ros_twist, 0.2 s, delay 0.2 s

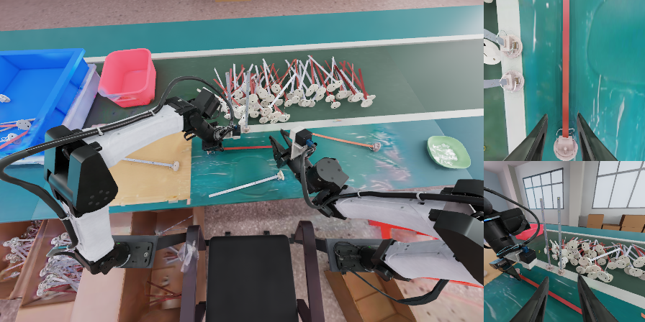R 357 -106 175, 87 50 -1, 50 -87 -1, 38. L 393 92 44, 6 -35 -94, -100 -9 -3, 38. Camera 95 1 610, 37 1 -93, 1 -100 -1

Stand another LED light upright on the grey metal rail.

right_twist: {linear: {x: 0.000, y: 0.000, z: 0.000}, angular: {x: 0.00, y: 0.00, z: 0.00}}
right_gripper: {position: 0.039}
left_twist: {linear: {x: -0.003, y: 0.000, z: -0.024}, angular: {x: 0.00, y: 0.00, z: 0.00}}
left_gripper: {position: 0.039}
